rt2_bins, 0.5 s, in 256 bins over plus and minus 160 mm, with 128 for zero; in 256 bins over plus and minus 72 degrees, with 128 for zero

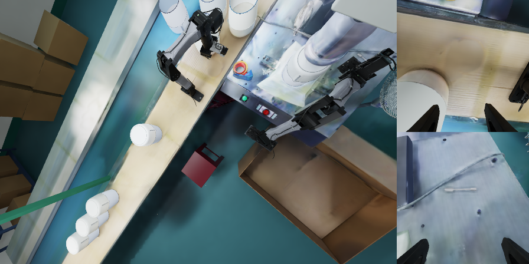R 572 -451 75, 71 -17 -69, -24 -97 -1, 89. L 251 260 169, -1 0 -100, -98 -18 1, 57. Camera -46 -136 969, -18 21 -96, 55 -78 -28

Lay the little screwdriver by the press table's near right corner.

0 167 119 95 127 123 128 6 128 128 128 128 128 128 97
